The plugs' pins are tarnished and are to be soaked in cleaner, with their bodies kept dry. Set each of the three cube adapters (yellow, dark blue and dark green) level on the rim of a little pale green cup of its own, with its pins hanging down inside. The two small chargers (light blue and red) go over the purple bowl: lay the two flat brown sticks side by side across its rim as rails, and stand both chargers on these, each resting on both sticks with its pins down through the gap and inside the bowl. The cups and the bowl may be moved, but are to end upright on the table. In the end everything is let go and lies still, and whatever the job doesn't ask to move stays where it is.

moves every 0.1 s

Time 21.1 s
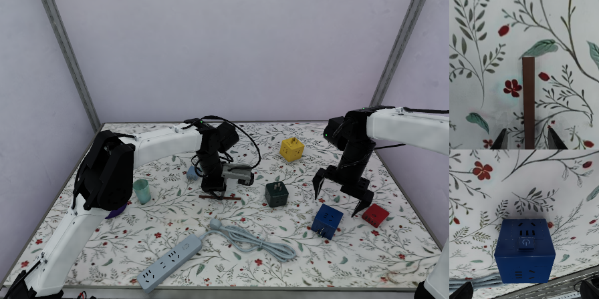C540 R571643353480595476580502440094 L496657380517599499491500400035

L499516499
L499515499
L500514499
L500509499
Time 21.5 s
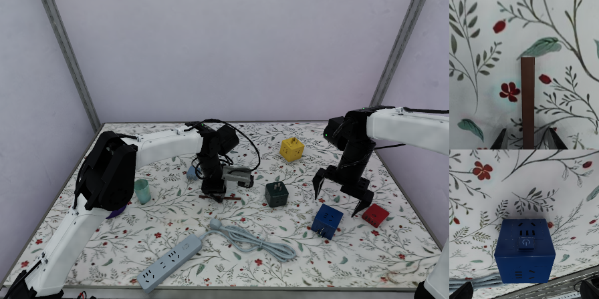C540 R571643353480595476580502441094 L496660380516599498491499400035

L500506500499500500464
L500506500499500500464
L500506500499500500479
L500506500499500501492
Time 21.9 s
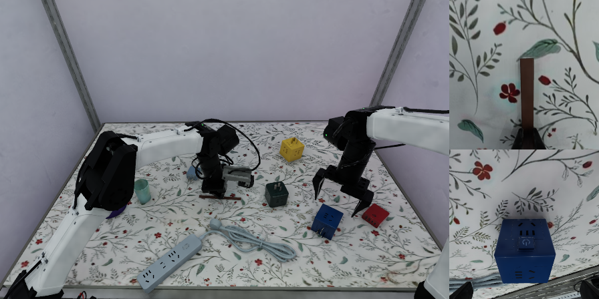C540 R571643353480595476580502441094 L496660380516599498492499400009

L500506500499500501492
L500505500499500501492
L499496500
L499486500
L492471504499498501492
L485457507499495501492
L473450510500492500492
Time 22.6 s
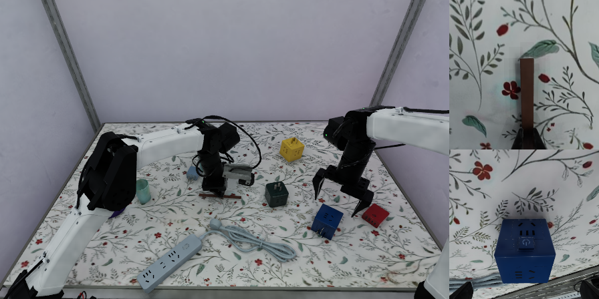C540 R571643353480595476580502441094 L496657381515599497493498400004

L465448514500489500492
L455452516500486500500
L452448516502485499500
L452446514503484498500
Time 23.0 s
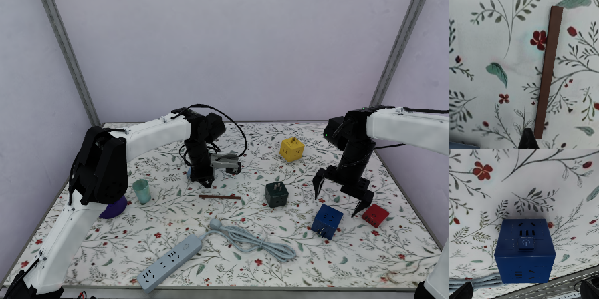C540 R571643353480595476580502441094 L484653386514599496506495400000

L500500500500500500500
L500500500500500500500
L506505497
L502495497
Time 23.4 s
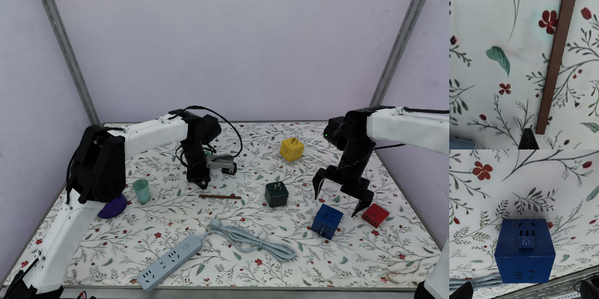C540 R571643353480595476580502441094 L483656386512599494508493401000

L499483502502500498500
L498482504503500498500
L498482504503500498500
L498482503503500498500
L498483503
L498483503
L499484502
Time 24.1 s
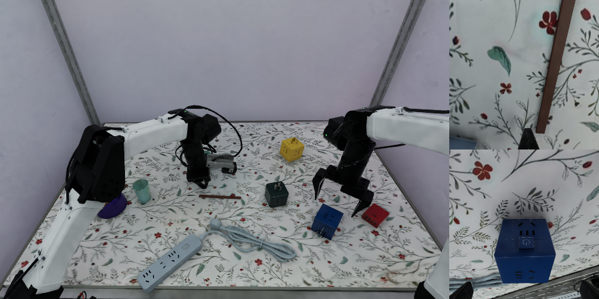C540 R571643353480595476580502441094 L483655386513599495508494401000

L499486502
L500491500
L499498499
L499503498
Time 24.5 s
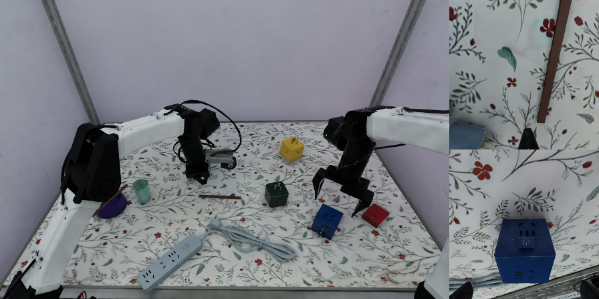C540 R571643353480595476580502441094 L483651387514599497508496400000

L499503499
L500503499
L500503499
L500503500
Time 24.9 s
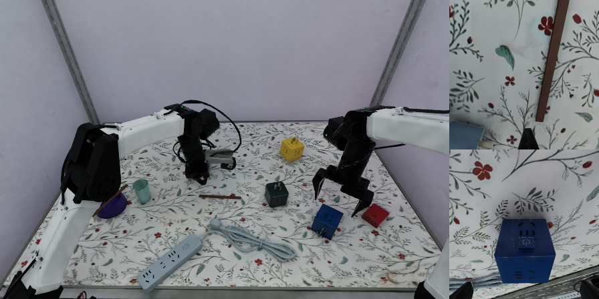C540 R571643353480595476580502441094 L482651387514599497508496400000

L501503500
L501503500
L501503500
L501503500
L501503500
L501503500
L501503500
L506500498500502500500
L511497496500504500500
L521491491501508499536
L526490486501510499536
L523495483500510500529
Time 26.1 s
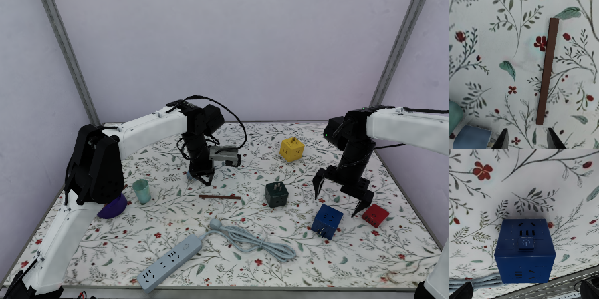C540 R571643353480595476580502441094 L488646386516599499502499400034

L519500483499508501500
L514503486498507501500
L510510491498505501500
L507515494498503501500
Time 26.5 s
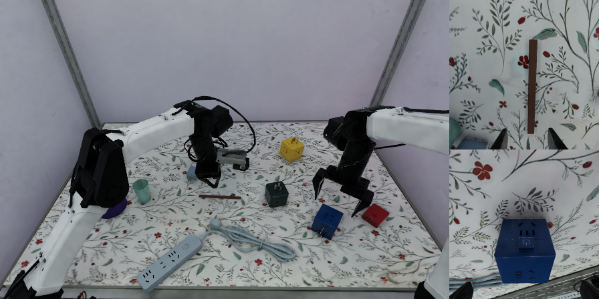C540 R571643353480595476580502441094 L492646382516599499496499400035

L505518495
L505520496
L505520496
L504521497
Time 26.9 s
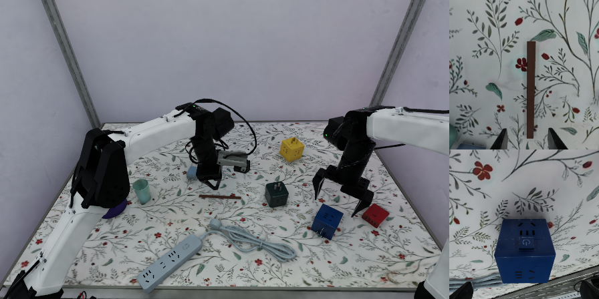C540 R571643353480595476580502441094 L493647382516599498495499400035

L505521497
L505522497
L505521496
L504518496
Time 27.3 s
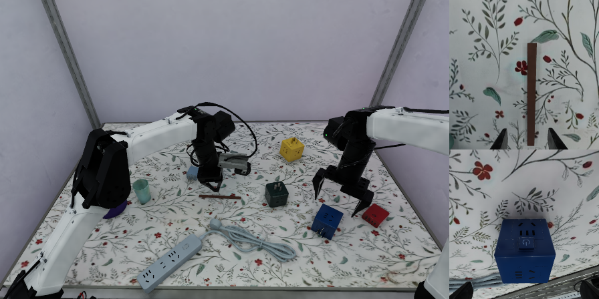C540 R571643353480595476580502441094 L493650382516599498495499400035

L503515497
L503513497
L502513497
L502513497
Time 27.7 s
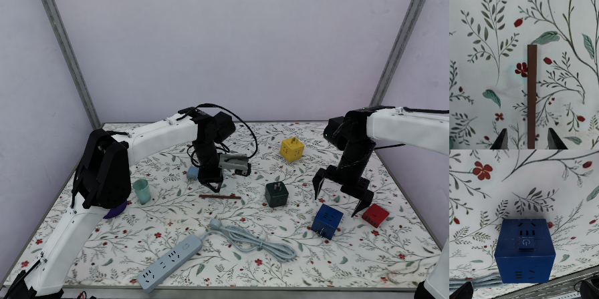C540 R571643353480595476580502441094 L494651382516599498494499400035

L502512496
L502509497
L502503498
hold
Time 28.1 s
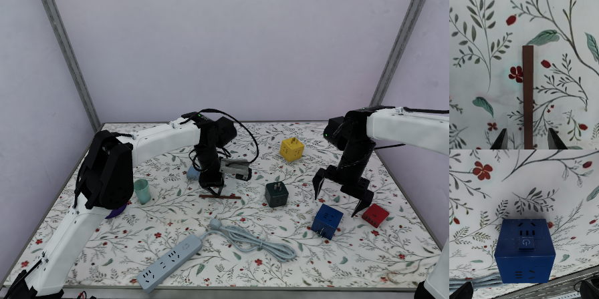C540 R571643353480595476580502441094 L494654381515599497494498400035

L500498500
L500498500
L500498500
L500497500
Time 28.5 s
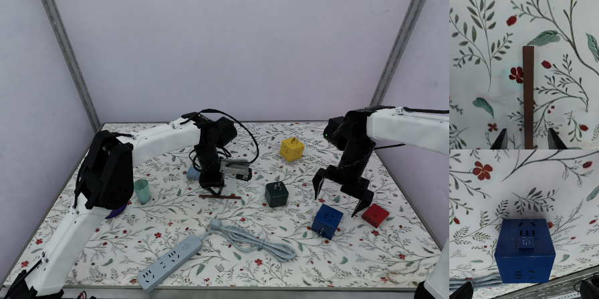C540 R571643353480595476580502441094 L494654381515599497494498400035

L500497500
L500497500
L500497500
L500497500
L500497500
L500497500
L500497500
L500497500
L500498500
L500498500
L500498500
L500498500
L501502500
L503506499
L504511499
L505515499
L505518499
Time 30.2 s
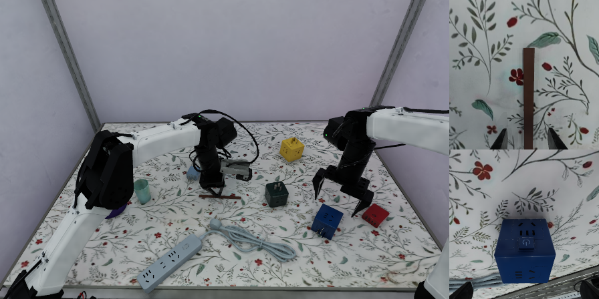C540 R571643353480595476580502441094 L495655381515599497495498400035

L505518499
L505518499
L505519499
L504521499
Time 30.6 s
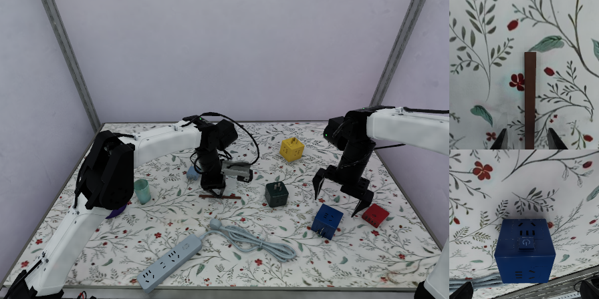C540 R571643353480595476580502441094 L495656381516599498495499400035

L503522498
L502521498
L501520497
L502517498
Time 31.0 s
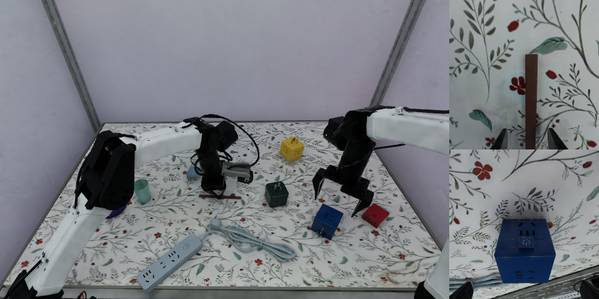C540 R571643353480595476580502441094 L496657381517599498495499400035

L502517498
L501516497
L501516497
L501515497
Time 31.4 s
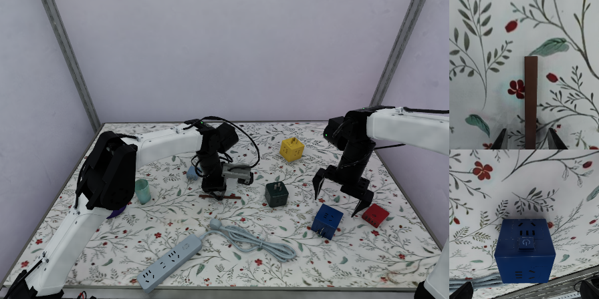C540 R571643353480595476580502441094 L496659381516599498494499400035

L500511498
L500507499
L500507499
L500507499
L500507499
L500509499
L501510499
L500511499
L500510499
L500510499
L500510499
L500510499
L500511499
L500510499
L500510499
L500510499
L500510499
L500511499500501501464
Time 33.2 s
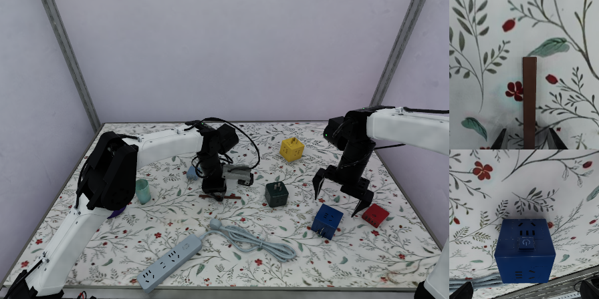C540 R571643353480595476580502441094 L496660381516599498494499400028

L500511499500501501464
L499511498499501502479
L498511497499501502492
L498511497499501502492
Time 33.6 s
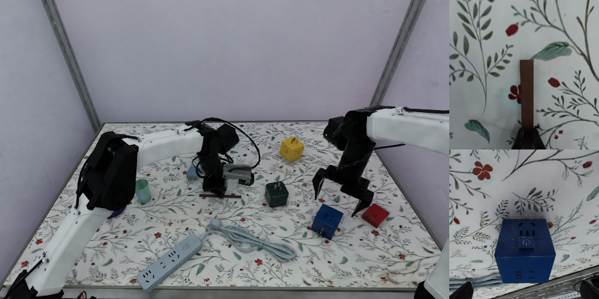C540 R571643353480595476580502441094 L497660381517599498494499400008

L498511497499501502492
L497501497
L497491497
L491476501499498502492
L484461505499496502492
L473453510499492502492
L465450515500489501492
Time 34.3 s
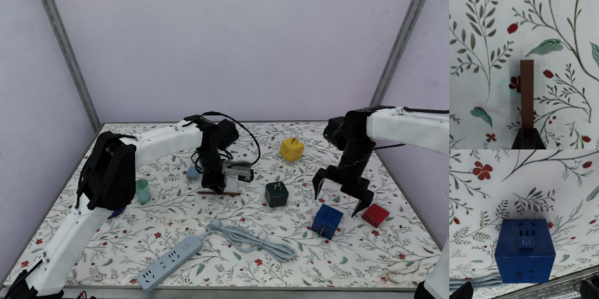C540 R571643353480595476580502441094 L495656382515599496496497400009

L454455518500486501492
L450451520502484500492
L450448518504484498492
L451448515505484498492
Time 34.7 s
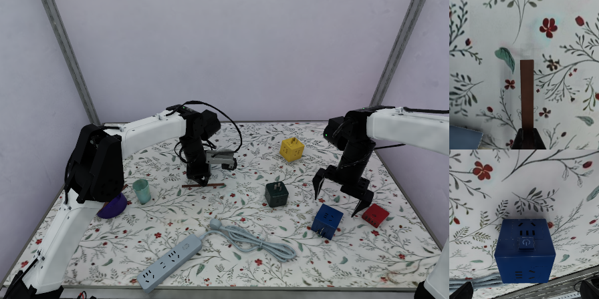C540 R571643353480595476580502441094 L481651387514599496511494401009

L451453513505484499492
L452457513505484499492
L450461512505484499492
L449463511505483499492
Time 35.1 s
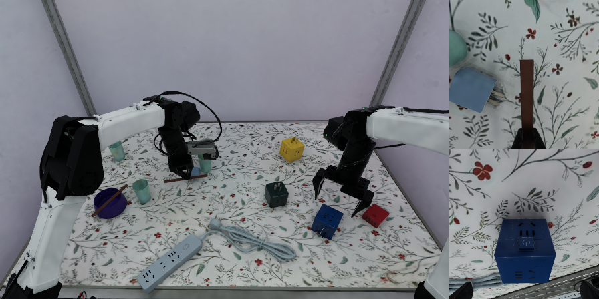C540 R571643353480595476580502441094 L467646389514599496526493404009

L449462510506483499492
L450461509507483499492
L450462507507483499492
L450464505507483500492
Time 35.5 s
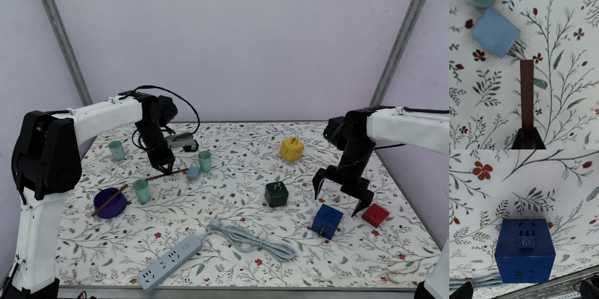C540 R571643353480595476580502441094 L453641390514599498541493409009

L449466502507483500492
L448468500507482501492
L448469497507482501492
L449470496507482501492
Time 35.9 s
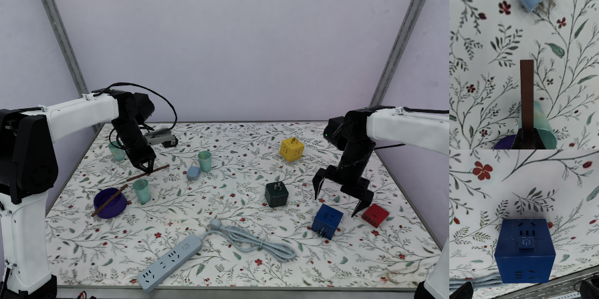C540 R571643353480595476580502441094 L439638389514599501556493417009

L449471494507482501492
L449473492507482501492
L450475489507481501492
L450477487507481502492
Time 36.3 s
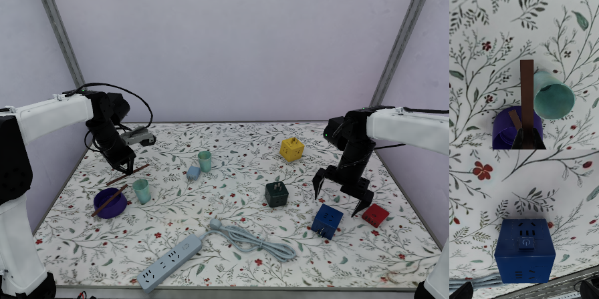C540 R571643353480595476580502441094 L424636385513599504569493428009

L452479485506481502492
L453482484506481502492
L457490484506482502492
L463496485506484502492
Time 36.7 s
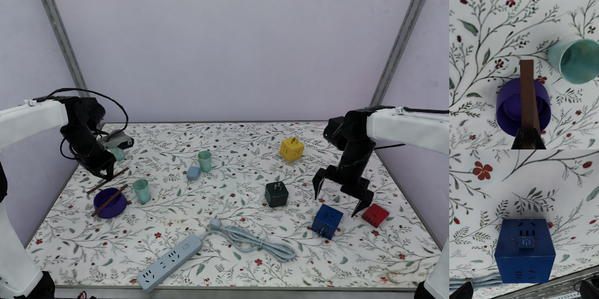C540 R571643353480595476580502441094 L412636379512599506581493442009

L471498490506488503492
L480499497507492503492
L486499503507495503492
L489499504507496502492
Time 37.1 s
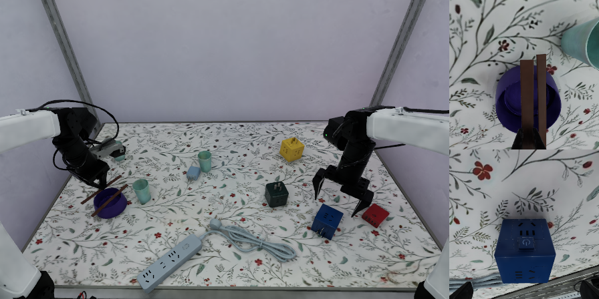C540 R571643353480595476580502441094 L408641375511599506585494447009

L490497505507497502492
L490495505507497502492
L491494505506497502492
L491494505506498502492
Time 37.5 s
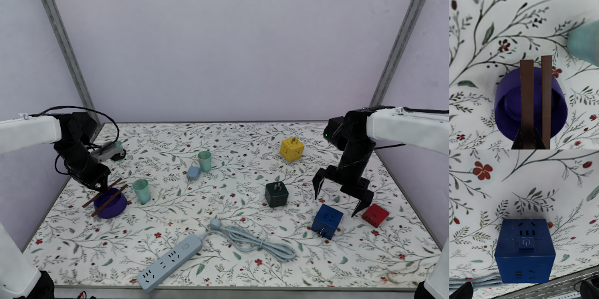C540 R571643353480595476580502441094 L407644375511599507585494448009

L491495505506498502492
L491495504505498503492
L492492504505498503492
L492489504505498503492
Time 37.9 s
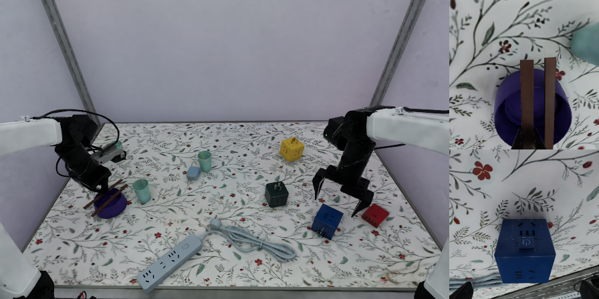C540 R571643353480595476580502441094 L407645376511599509586495448009

L492489504505498502492
L492489502504498502492
L492489502504498502492
L493488502504498502492
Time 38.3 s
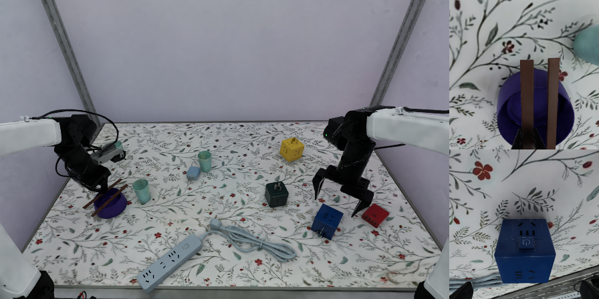C540 R571643353480595476580502441094 L406645376511599510586496449009

L494489502503499502492
L497493501
L499498500
hold
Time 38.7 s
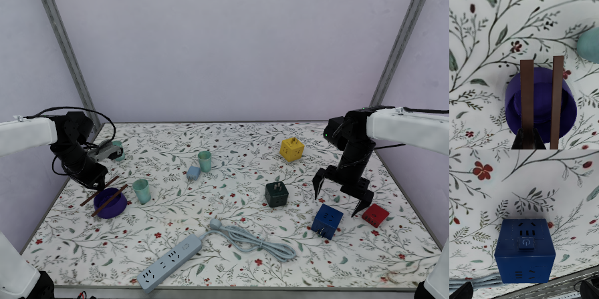C540 R571643353480595476580502441094 L405643376509599513586499450009

hold
hold
L500503501500499499492
L499506503
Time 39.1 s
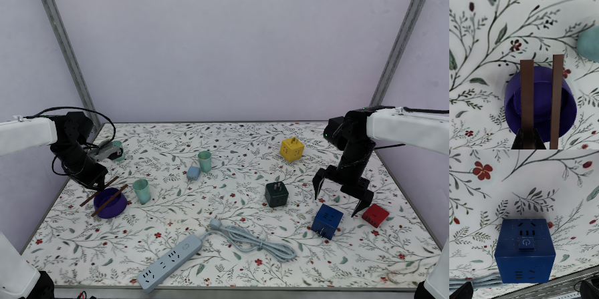C540 R571643353480595476580502441094 L405643376509599512587499450009

L499511504501498499492
L499515504
L501518503
L501520501
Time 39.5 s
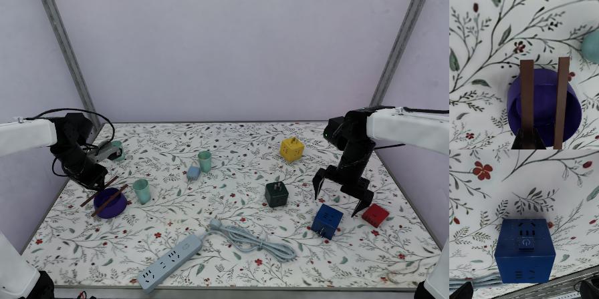C540 R571643353480595476580502441094 L404644377509599514587499451009

L501518501
L501515501
L501513501
L501512500
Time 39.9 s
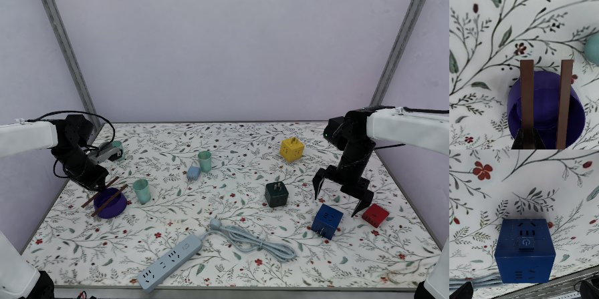C540 R571643353480595476580502441094 L404645377509598515587500451009

L501513499
L501513499
L501511499
L501507500
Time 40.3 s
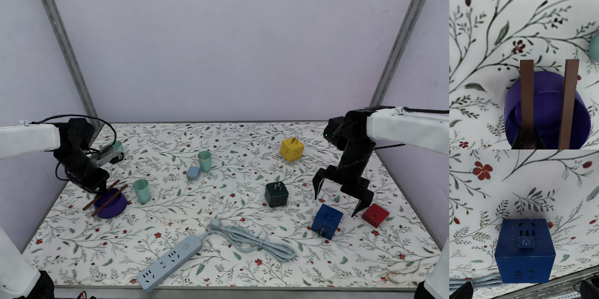C540 R571643353480595476580502441094 L404648377509599513587499451009

L501503501
L501503501
L501503500
L501503499
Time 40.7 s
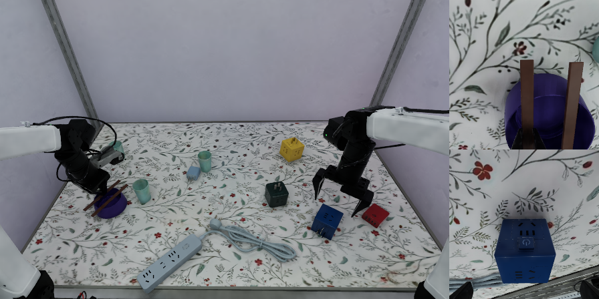C540 R571643353480595476580502441094 L404649377509599514587499451009

L501501499500500499519
L501501499500500499519
L501501498500500499517
L502500499
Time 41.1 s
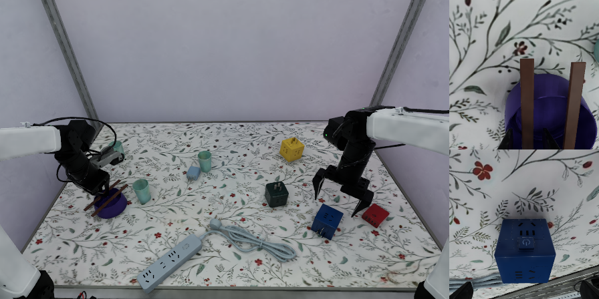C540 R571643353480595476580502441094 L404649377509599514588499452026

L502499499
L501498499
L501489498
L500479498
L500461498500501500538
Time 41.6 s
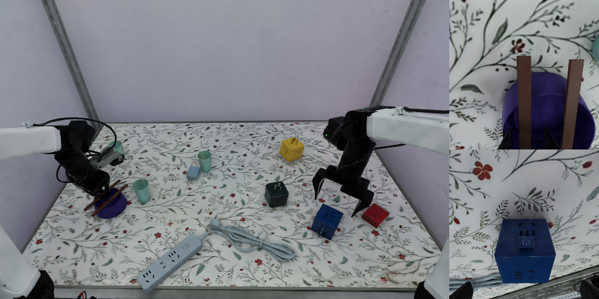C540 R571643353480595476580502441094 L404649376509599512588498452032

L500442499501501500538
L502427504503500500526
L505423502
L512435502
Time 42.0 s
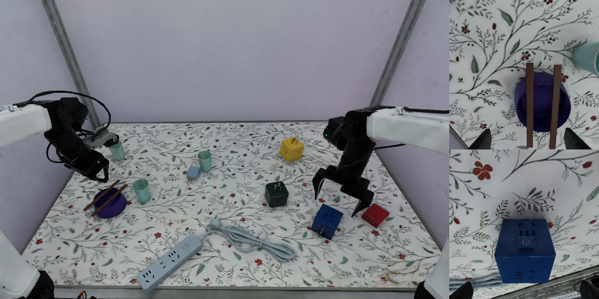C540 R571643353480595476580502441094 L404631381509598517588500452064

L520449503499499500500
L528467506498498501500
L534481510497498501500
L535492514497496502500
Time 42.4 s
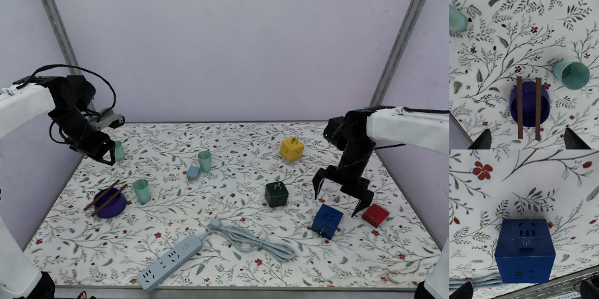C540 R571643353480595476580502441094 L413621385511598518588499452064

L534494517499495502500
L535495518501494502500
L536495518503494502500
L537497517504494501500
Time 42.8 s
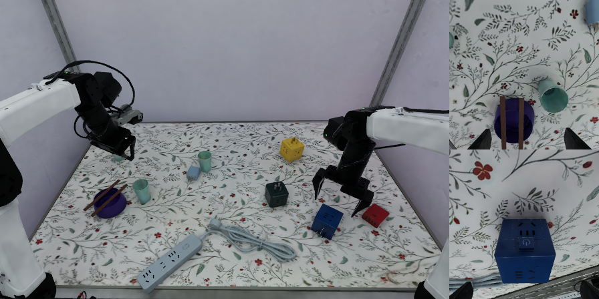C540 R571643353480595476580502441094 L425622390510598518589499455064

L537499518505494501500
L538500519506494501500
L539500521507495500500
L541501521507495500500
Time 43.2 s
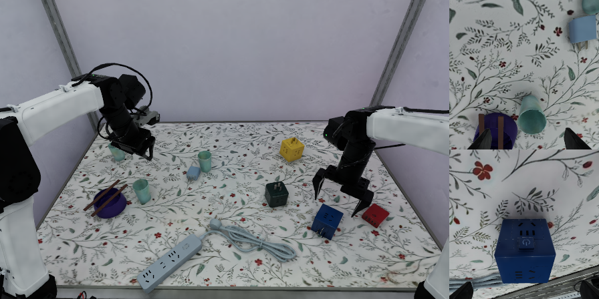C540 R571643353480595476580502441094 L437625392510598518591498458064

L541502520508495499500
L541503518508495499500
L541504516508495499500
L542505516508495498500
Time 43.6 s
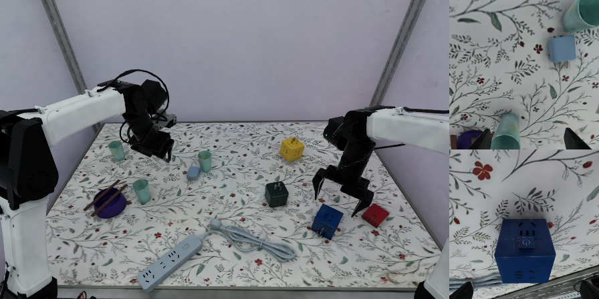C540 R571643353480595476580502441094 L449630394511597520592498460064

L542507516509495498500
L541510515509495498500
L539513515509495498500
L534516515508496498500
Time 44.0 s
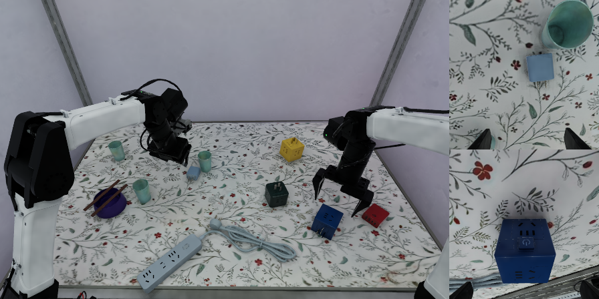C540 R571643353480595476580502441094 L461636396512596523593497463064

L528517516508496498500
L521515515507496499500
L514514514506497499500
L509513511505498500500
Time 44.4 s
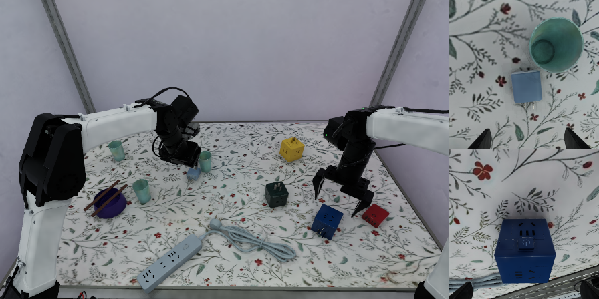C540 R571643353480595476580502441094 L466641398514595527594496465064

L506513509504499501500
L505511509504500502500
L505509508504500502500
L504508507503500502500
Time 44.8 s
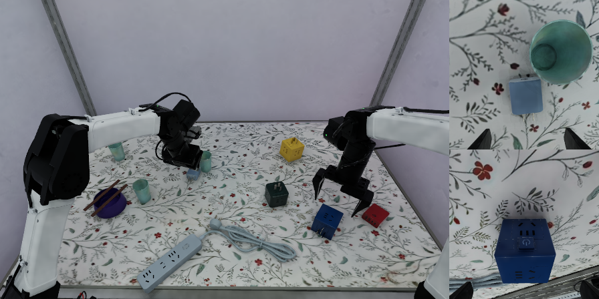C540 R571643353480595476580502441094 L467645400515595527594496466064

L504508506503500502500
L503509507503500502500
L503507506503500502500
L503505505503500502500
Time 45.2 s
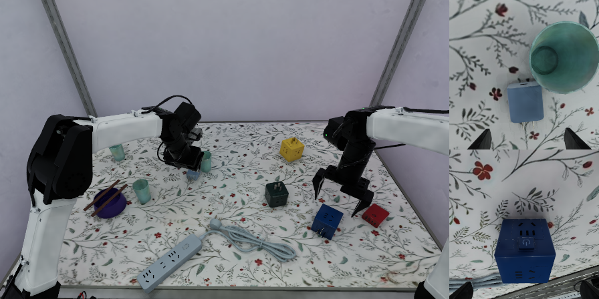C540 R571643353480595476580502441094 L468647401515595528594496466064

L502502504503500502500
L501501503503500502500
L501501503503500502500
L501501503503500502500
